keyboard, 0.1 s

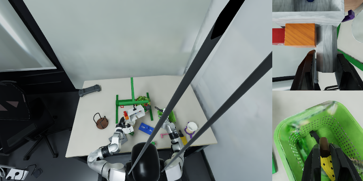R 236 951 476, 31 65 69, 94 -10 -32, 14. L -99 846 401, 14 29 95, 16 94 -31, 24. Camera 1023, -1 78 62, 100 1 0

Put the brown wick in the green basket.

R> d1 x14 L> x24
